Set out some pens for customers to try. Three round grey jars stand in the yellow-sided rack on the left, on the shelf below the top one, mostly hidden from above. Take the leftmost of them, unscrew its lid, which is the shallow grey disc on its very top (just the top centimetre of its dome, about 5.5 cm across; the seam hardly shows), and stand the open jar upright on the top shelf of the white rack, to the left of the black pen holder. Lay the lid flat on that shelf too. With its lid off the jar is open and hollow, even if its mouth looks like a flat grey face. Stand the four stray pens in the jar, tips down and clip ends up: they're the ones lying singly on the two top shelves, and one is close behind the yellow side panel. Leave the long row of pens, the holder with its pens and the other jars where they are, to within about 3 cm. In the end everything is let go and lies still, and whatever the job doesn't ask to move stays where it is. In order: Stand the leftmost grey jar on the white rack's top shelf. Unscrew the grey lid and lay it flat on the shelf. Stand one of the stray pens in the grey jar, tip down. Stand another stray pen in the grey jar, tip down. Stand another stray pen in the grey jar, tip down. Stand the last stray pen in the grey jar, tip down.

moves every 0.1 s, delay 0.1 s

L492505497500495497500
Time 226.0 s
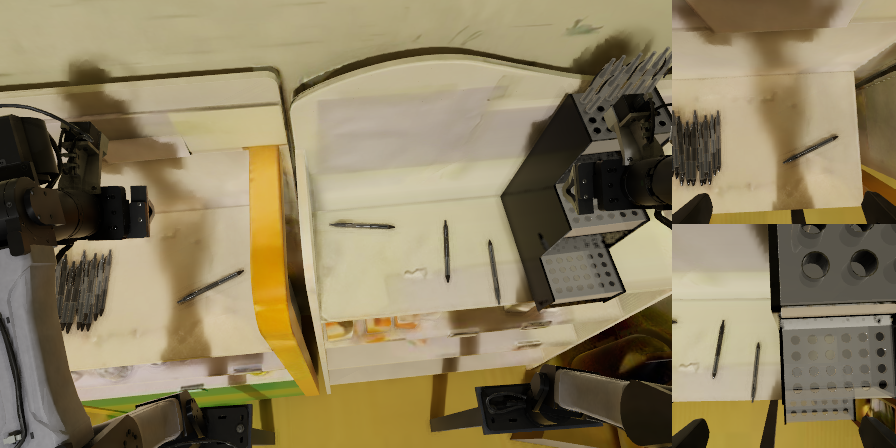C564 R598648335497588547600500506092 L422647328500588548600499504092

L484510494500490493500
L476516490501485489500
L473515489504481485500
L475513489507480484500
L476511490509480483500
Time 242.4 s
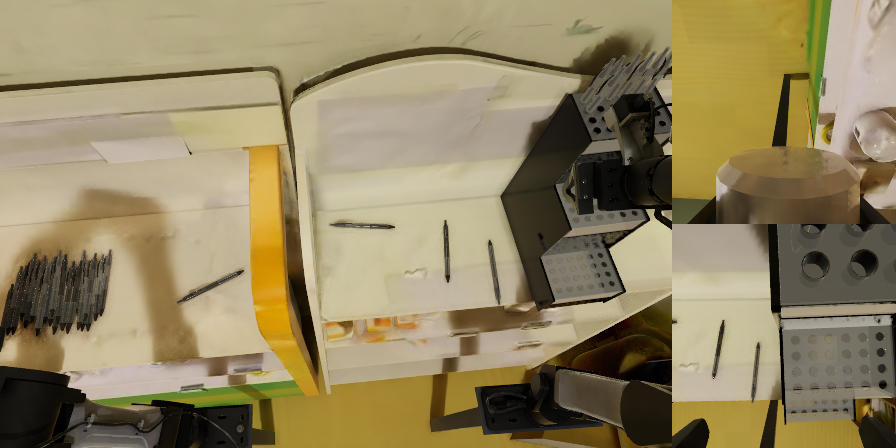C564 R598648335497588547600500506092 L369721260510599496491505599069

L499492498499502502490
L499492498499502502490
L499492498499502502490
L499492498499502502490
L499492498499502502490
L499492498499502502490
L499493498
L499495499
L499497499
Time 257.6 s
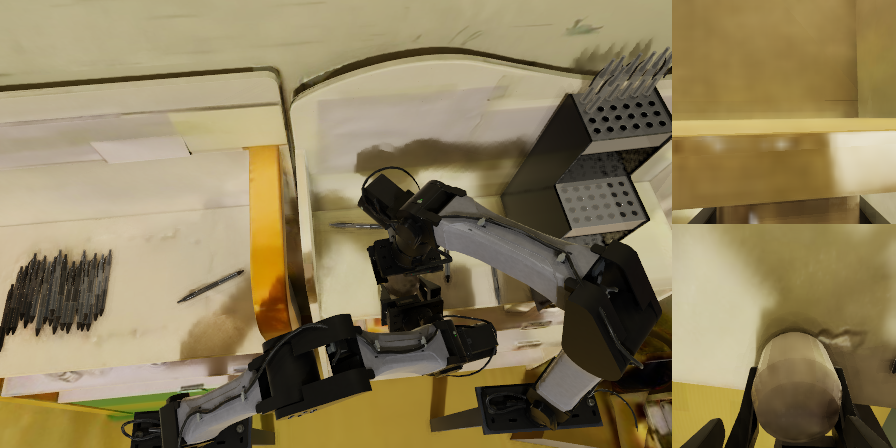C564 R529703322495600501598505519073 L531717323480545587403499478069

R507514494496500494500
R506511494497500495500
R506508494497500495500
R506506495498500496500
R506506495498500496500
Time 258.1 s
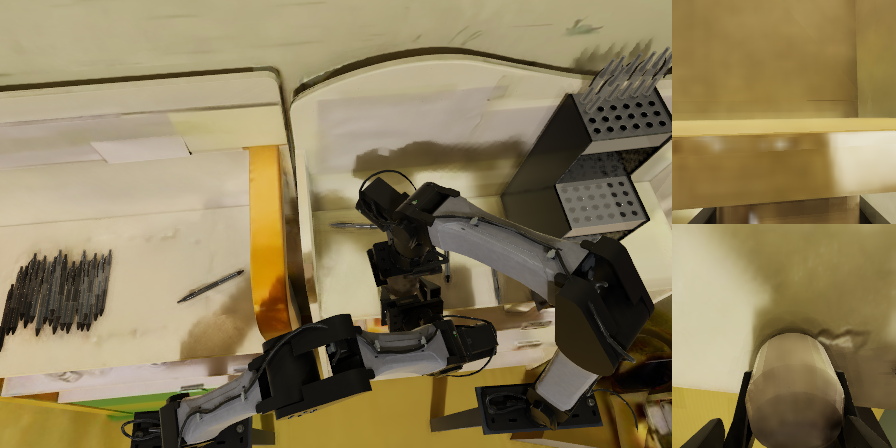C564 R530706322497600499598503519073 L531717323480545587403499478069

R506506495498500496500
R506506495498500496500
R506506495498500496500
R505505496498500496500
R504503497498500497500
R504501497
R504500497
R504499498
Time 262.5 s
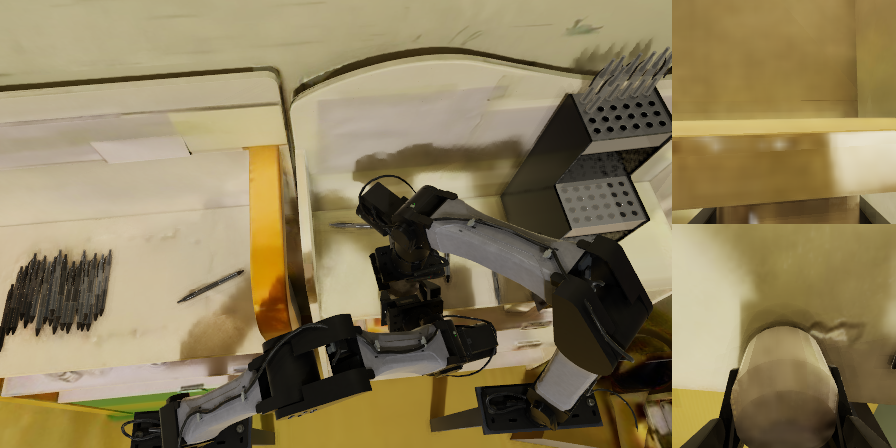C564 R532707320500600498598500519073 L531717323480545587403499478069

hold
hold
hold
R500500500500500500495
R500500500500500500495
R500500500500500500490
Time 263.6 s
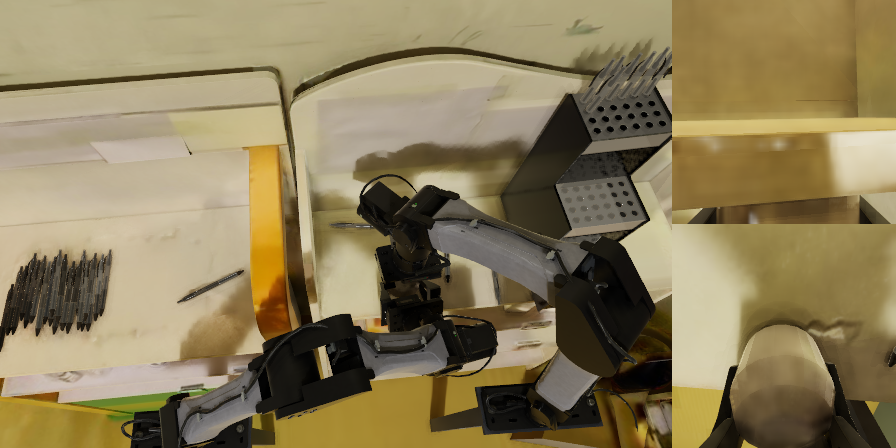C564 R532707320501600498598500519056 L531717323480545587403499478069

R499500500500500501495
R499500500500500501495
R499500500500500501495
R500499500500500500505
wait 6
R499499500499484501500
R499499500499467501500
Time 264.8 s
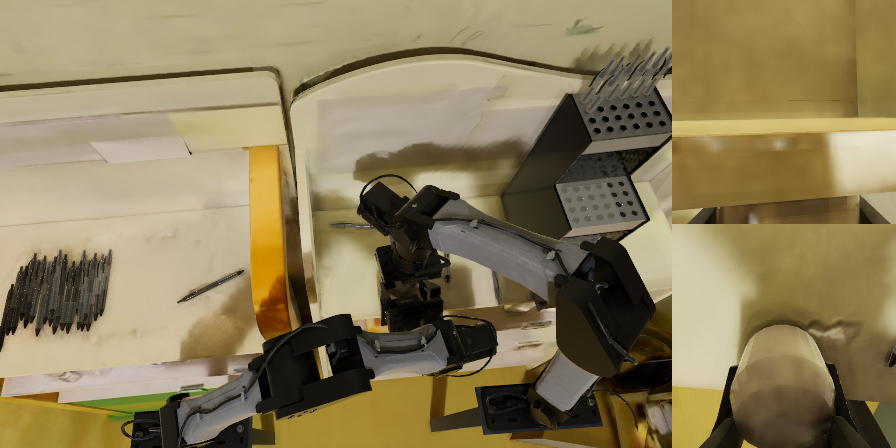C564 R532706320501600498598500519056 L531717323480545587403499478069

R499499500499446501500
R499500500499429500500
R499499499499419500500
R499499499499416501500
R499500499499414501500
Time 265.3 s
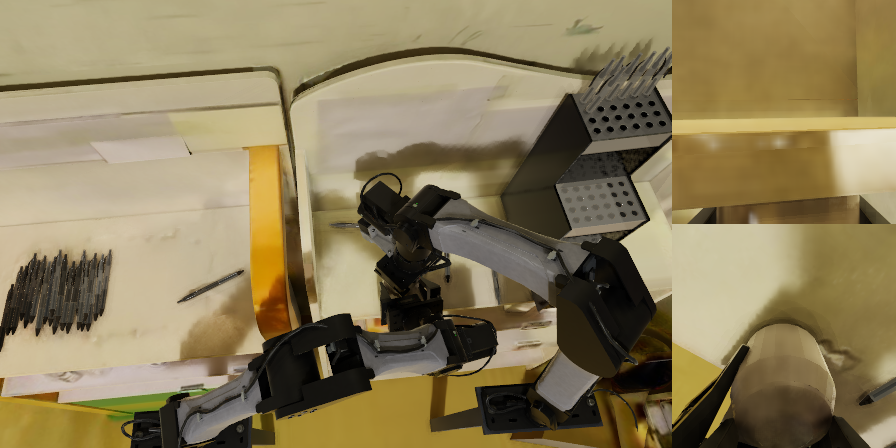C564 R532706321501600498568501573056 L531717324479545587403499477069

R499500499498414501500
R498500498498416501500
R498500498498419501500
R498500498498441501500
R498500498499463501500
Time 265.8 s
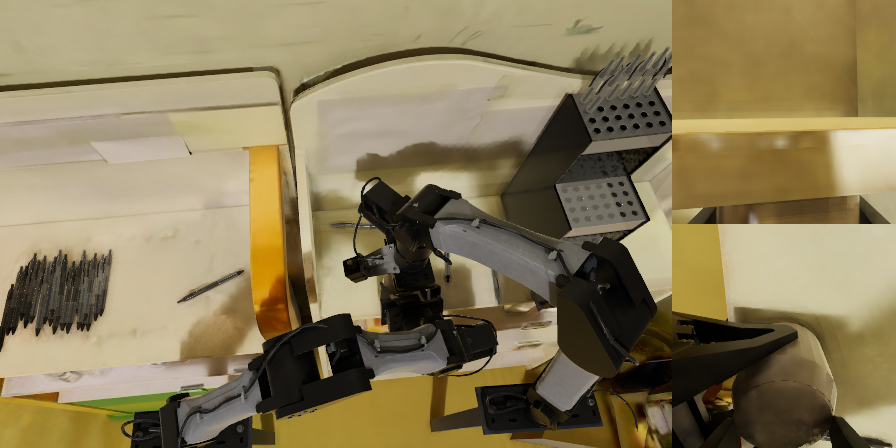C564 R532706321502600499473502596056 L531717324480545587403499477069

R499500498499480501500
R498500498499489501500
R499500497499493500500
R499501497498495500500
R499501497498496500500
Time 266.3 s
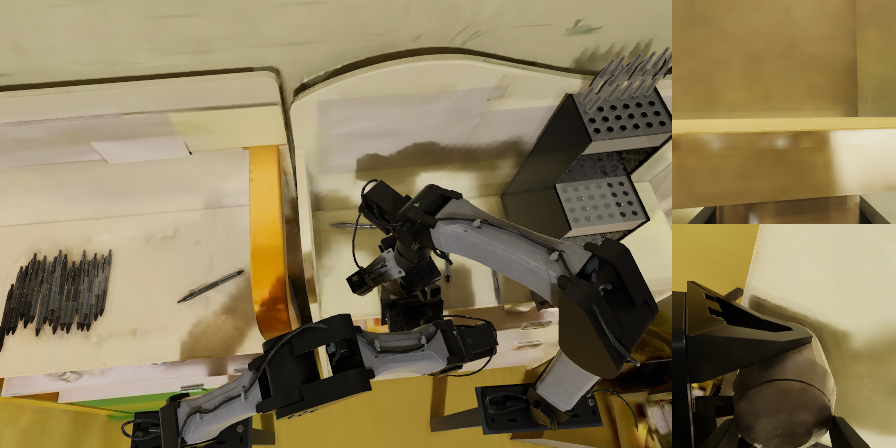C564 R532706321502600499460502592056 L531717324480545587403499477069

R498501497498496500500
R498501497498497500500
R498501497498497500500
R498501497498497501500
R499501497498497501500
R498501497498497500500
R499501497498497500500
R499501498498497500500
R498501497498497500500
R498501497498497500500
R499501497498497500500
R499501498498497500500
R498501497498497500500
R498501497498497500500
R499501497498497500500
R499501498498497500500
R498501497498497500500
R498501497498497500500
R497493499498505501500
R496486501498513501500
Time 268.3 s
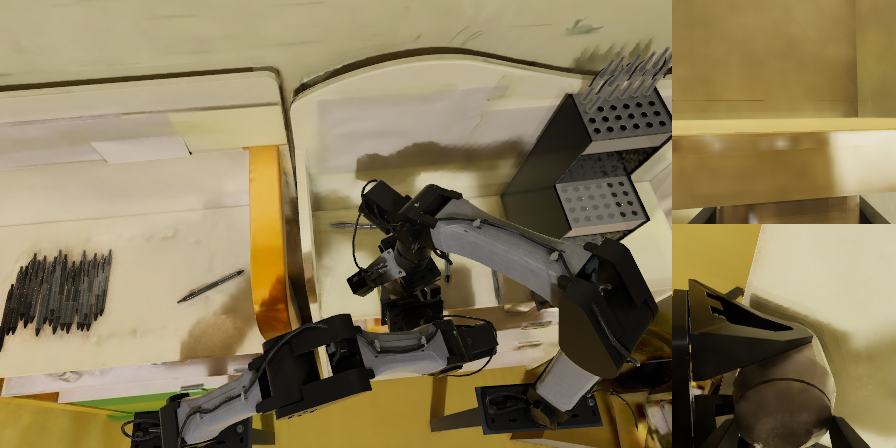C564 R532706321502600499459502591056 L531717323480545587403499477069

R493483504499520501500
R491483508499524501500
R488490511499526501500
R487497513498528500500
R487505514497528499500
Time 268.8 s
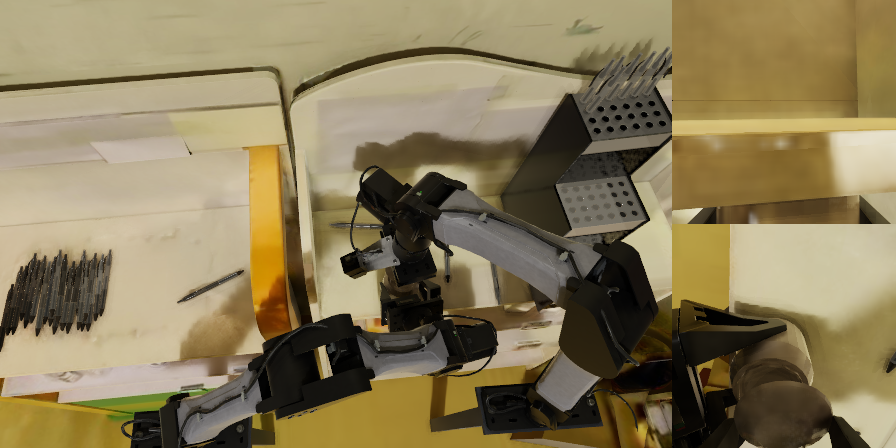C564 R530699323500600501481499598056 L531717323480545587403499477069

R487510515496529499500
R487510515496529499500
R486508516497529500500
R485508517497529500500
R485509516497528500500
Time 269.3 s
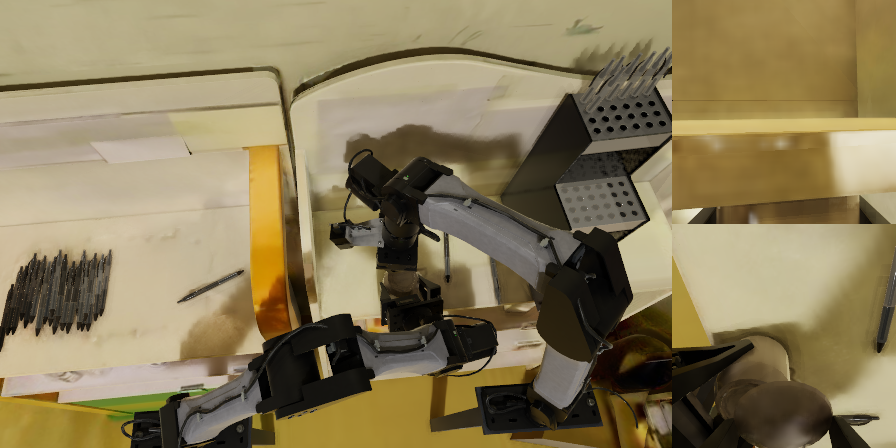C564 R526698329500600501515499599056 L531717323480545587403499477069

R485511516497528500500
R485511515497528500500
R486516515497529500500
R486521514497529500500
R489536511496528500500
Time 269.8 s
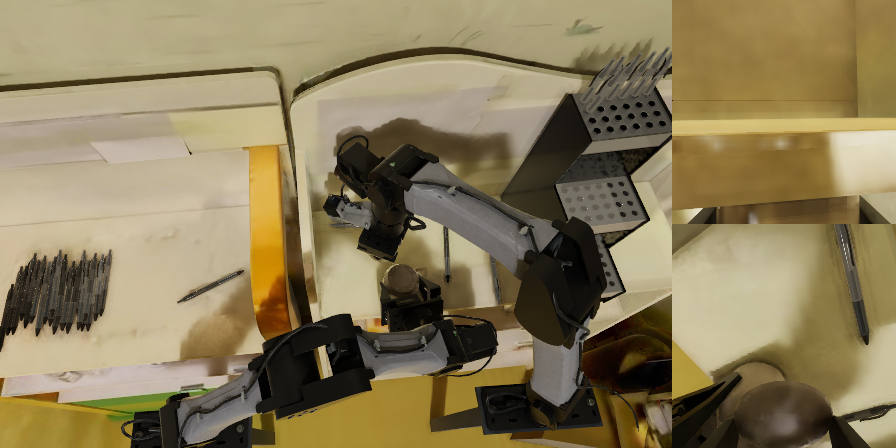C564 R522699334500600501547499588056 L531717323480545587403499477069

R490545509497526500500
R490546508498521501500
R491547507499517501500
R491544507499514502500
R491541507499512502500
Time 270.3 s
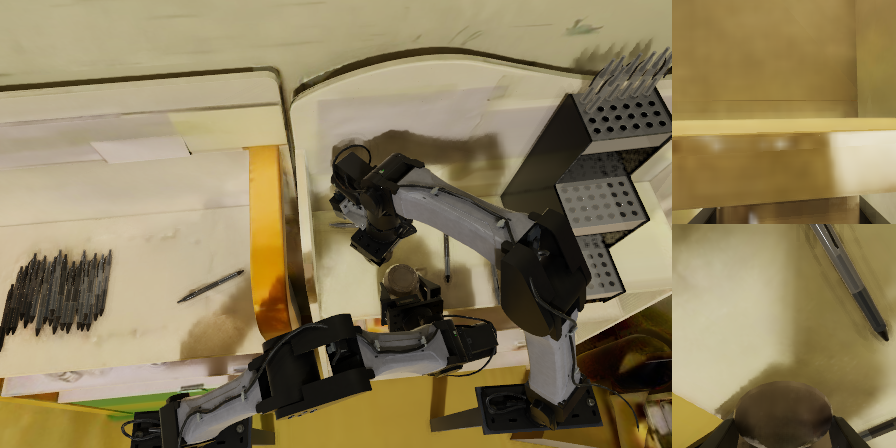C564 R521708335502600499568500573056 L531717323480545587403499477069

R491537506499510502500
R491534506499508502500
R492531505499506502500
R493530504499505502500
R494530503498505501500
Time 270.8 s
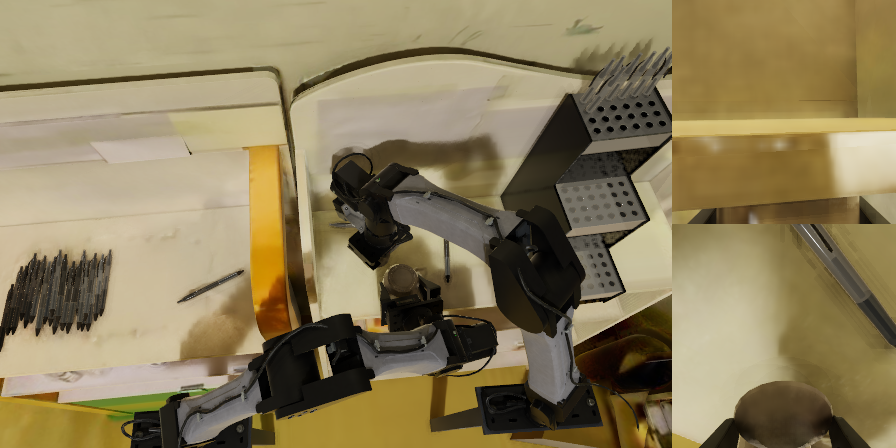C564 R521715336501600500575500566056 L531717323480545587403499477069

R494530503498505501500
R494530503498505501500
R495527502498503501500
R495524501498502501500
R495522502
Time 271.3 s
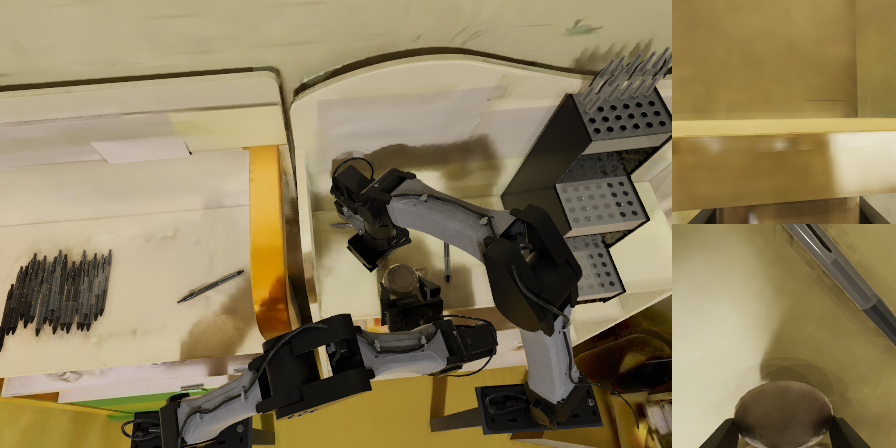C564 R520718336500600500578500562056 L531717323480545587403499477069

R495521501
R496521501
R496521501
R496520501
R496520501
R496520501
R496520501
R496520501
R496520501
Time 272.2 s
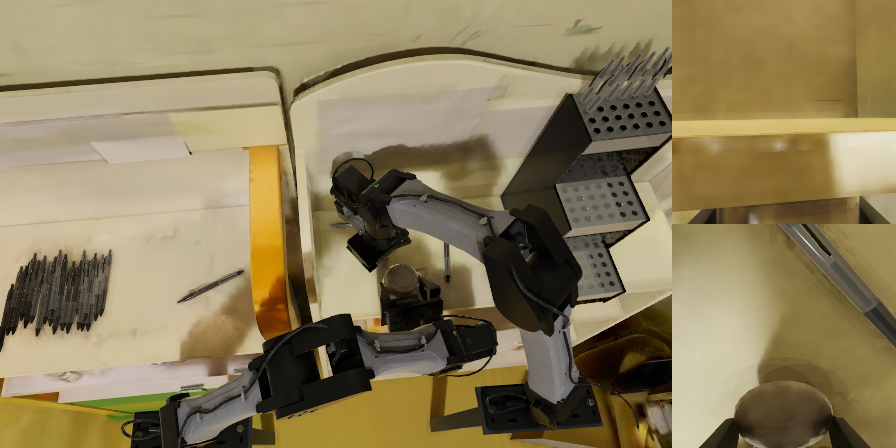C564 R520719337500600501578500562056 L531717323480545587403499477069

R497517500
R498510500
R498504500
R497501500
R498501499
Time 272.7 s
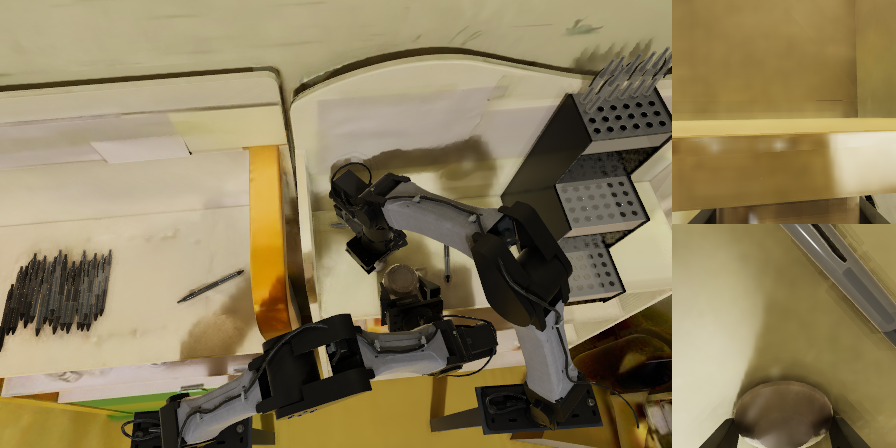C564 R520723337501600499579500562056 L531717323480545587403499477069

R498501499
R498501499
R499501499
R499501499
R499501499
R498501499
R498501499
hold
R499501499499500500514 L500500500500500500524
R499501499499500500511 L500500500500500500524
R499501499499500500506 L500500500500500500520
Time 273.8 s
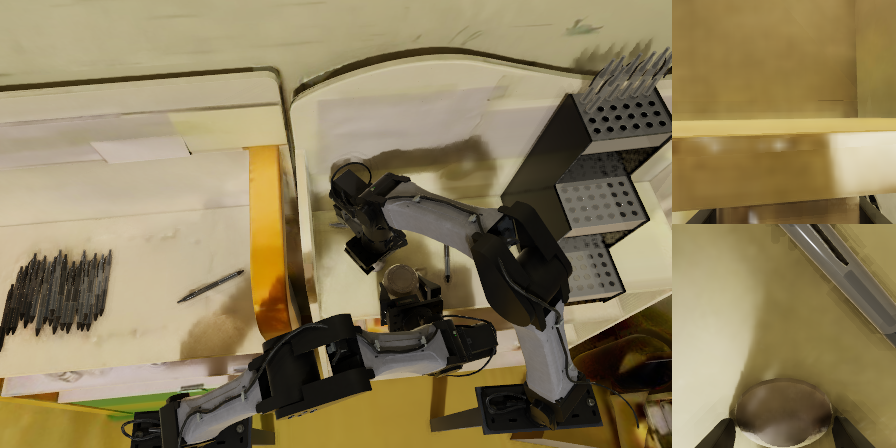C564 R520723337500600499579500562064 L531717323480545587403499477081

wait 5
R499483501503500503500
R498468501506499506500
R498469501506499506500
R494460503511496510500 L500483496501501497500
R490455505516493514500 L501467491501502493500
R490460506517491514500 L499453488500502489500
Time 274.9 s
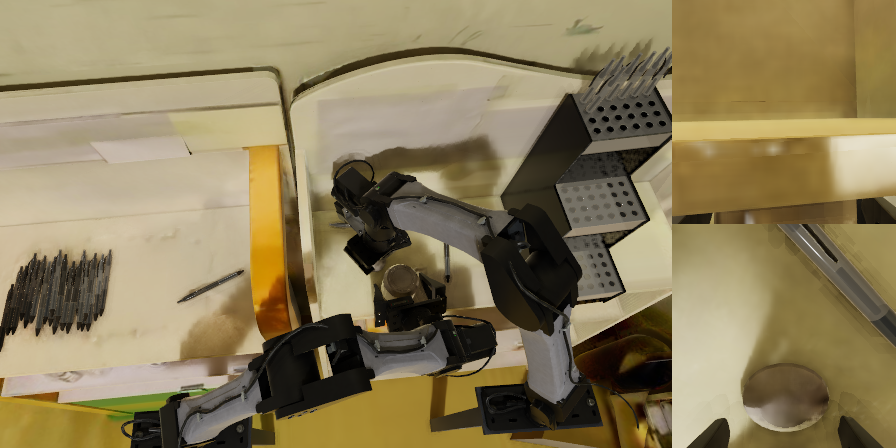C564 R520719337497600502579501562067 L530718323479545587403498477091

R488465510517490514500 L500439486500502484500
R486471514516490512500 L500437484498502482500
R488478511512492509500 L499456487497502487500
R488477512513491510500 L491467484491499486500
R489473514515490511500 L484472480485498485500
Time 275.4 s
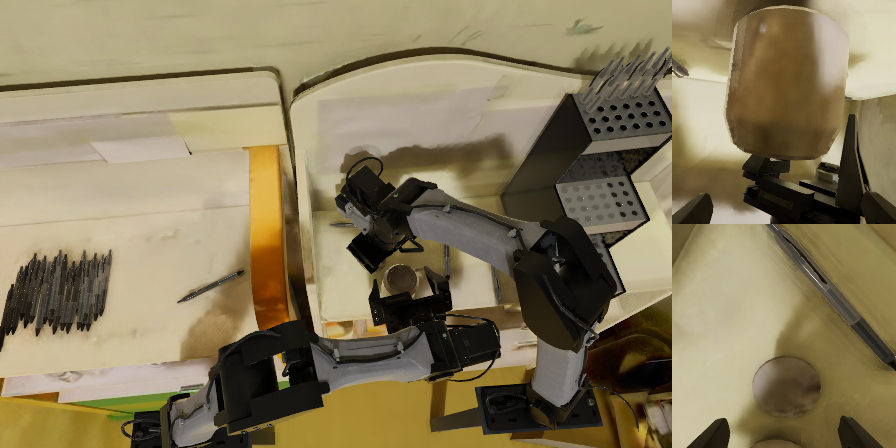C564 R518714338486598513574502568067 L529699319489547587403514480091

R489470516518488512500 L478469473481497481500
R487467521519487513500 L477462469479496477500
R487468523520487514500 L477463466478495476500
R487470524520486513500 L477469464477495478500
R489473518516488511500 L483483471481497484500
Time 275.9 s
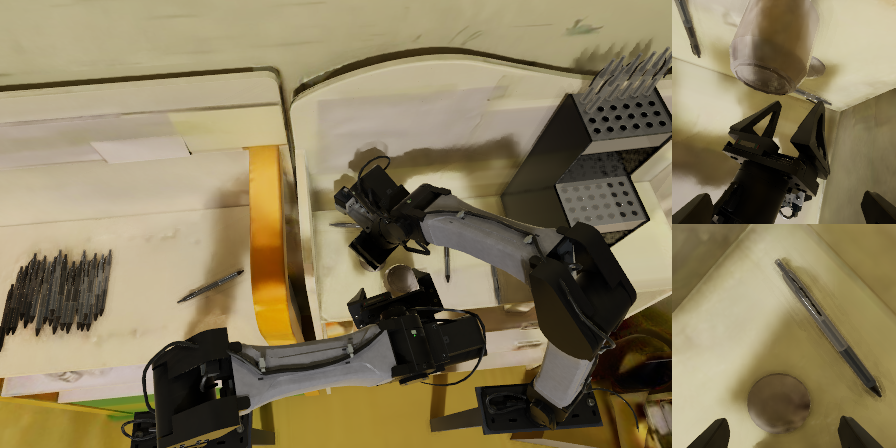C564 R517711342475594523566499576067 L521685311500566575409531472091

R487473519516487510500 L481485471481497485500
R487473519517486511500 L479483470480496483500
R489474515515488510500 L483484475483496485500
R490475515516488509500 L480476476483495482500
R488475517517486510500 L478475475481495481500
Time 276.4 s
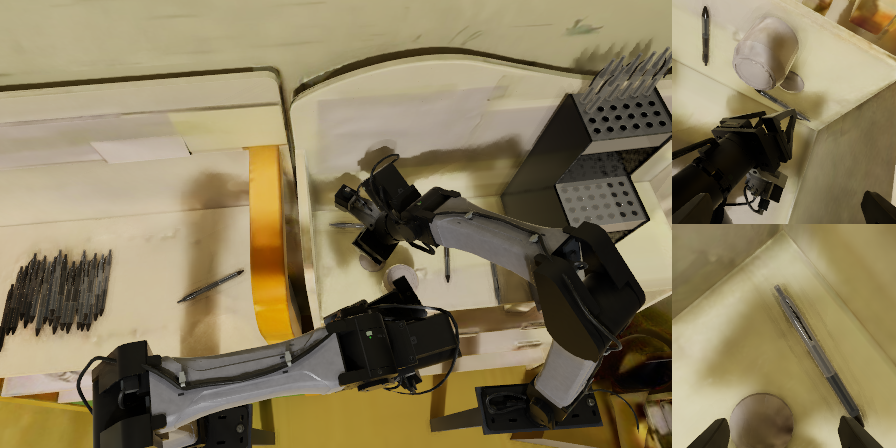C564 R516711345468591527558497582067 L515679303508577564415538465091

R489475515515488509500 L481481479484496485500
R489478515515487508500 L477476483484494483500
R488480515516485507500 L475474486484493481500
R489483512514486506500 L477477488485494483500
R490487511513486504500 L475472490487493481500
